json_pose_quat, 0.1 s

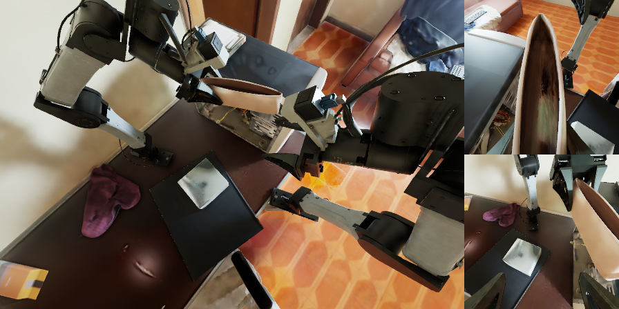R 39 -145 465, 5 87 -48, 100 -5 0, 79. L 128 7 434, 8 -82 -56, -100 -9 0, 44. Camera -116 -115 767, 30 12 -95, 33 -94 -2
{"right": {"position": [0.039, -0.145, 0.465], "rotation": [0.348, -0.624, -0.593, -0.370], "gripper": 0.079}, "left": {"position": [0.128, 0.007, 0.434], "rotation": [0.315, 0.654, -0.595, 0.345], "gripper": 0.044}}

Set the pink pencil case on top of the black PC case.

{"right": {"position": [0.039, -0.144, 0.467], "rotation": [0.350, -0.629, -0.591, -0.364], "gripper": 0.080}, "left": {"position": [0.164, -0.003, 0.444], "rotation": [0.304, 0.680, -0.551, 0.376], "gripper": 0.000}}
